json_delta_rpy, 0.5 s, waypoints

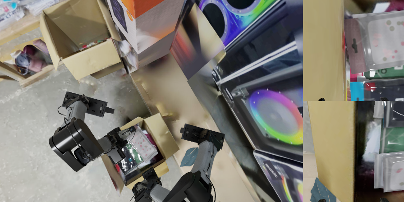R -289 -116 306, -4 5 -100, 70 71 1, 53. L -118 100 313, 16 -19 -97, -68 -73 3, 54. Camera 5 3 1279, 12 -1 -99, 26 -96 4

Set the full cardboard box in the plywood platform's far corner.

{"right": {"position": {"x": 7.0, "y": -1.2, "z": -95.1}, "rotation": {"roll": -0.9, "pitch": -1.0, "yaw": -1.0}}, "left": {"position": {"x": -5.7, "y": 30.3, "z": -99.7}, "rotation": {"roll": 3.1, "pitch": 0.0, "yaw": 0.0}, "grip": 0.57}}
